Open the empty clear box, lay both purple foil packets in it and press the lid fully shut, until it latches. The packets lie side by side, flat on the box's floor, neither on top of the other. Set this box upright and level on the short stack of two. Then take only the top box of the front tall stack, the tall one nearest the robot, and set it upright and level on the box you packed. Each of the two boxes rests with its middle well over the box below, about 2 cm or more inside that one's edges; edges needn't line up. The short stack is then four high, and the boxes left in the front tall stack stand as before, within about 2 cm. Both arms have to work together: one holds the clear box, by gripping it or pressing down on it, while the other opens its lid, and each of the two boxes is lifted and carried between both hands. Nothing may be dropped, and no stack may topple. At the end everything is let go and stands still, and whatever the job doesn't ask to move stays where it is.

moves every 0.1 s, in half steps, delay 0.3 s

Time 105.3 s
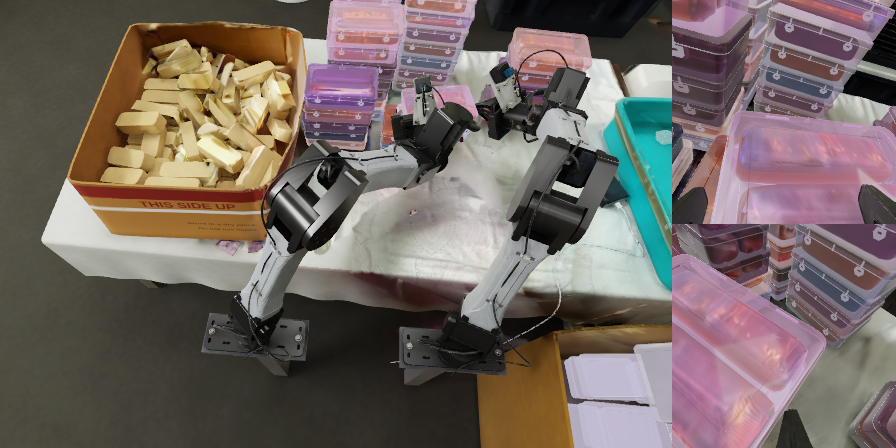C564 R584675411447548569575489565000 L553671406507532595597475502093

R516450408507500495516 L512484408
R518442395509498493511 L508482396
R520448391511498493520 L506482393504494498500
R520456395513496490514 L502480395504492496500
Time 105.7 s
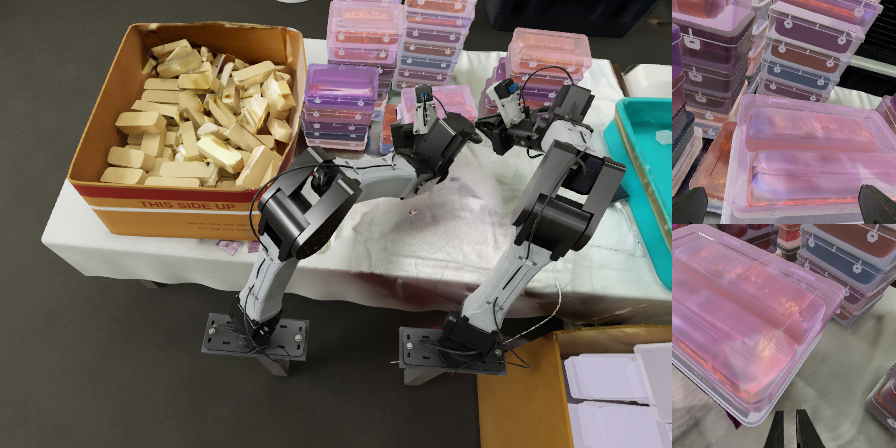C564 R586679402446550568576495565011 L553670397508533594597476500093

R512464412511496493513 L499486418504490496500
R506468433511494491507 L497488436503490494500
R497474460511494491500 L494494464504490496500
R494480479509494491500 L494498485504492496500
